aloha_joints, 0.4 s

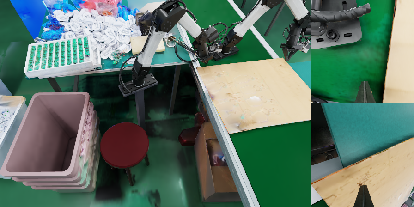R joints -120 113 75 -49 30 -6, -252 -586 48, -45 21 -87, -79 36 50, 0. L joints -92 115 70 -19 4 7, -26 -144 20, -8 -43 -90, -99 17 0, 0. Camera -664 572 818, 51 -29 -81, -47 -88 2
[-1.606, 2.012, 1.221, -0.329, 0.064, 0.120, 0.00, -2.088, 1.976, 1.315, -0.862, 0.521, -0.101, 0.00]

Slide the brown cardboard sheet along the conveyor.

[-1.669, 2.007, 1.173, -0.272, 0.046, 0.069, 0.00, -2.088, 1.976, 1.315, -0.862, 0.521, -0.101, 0.00]
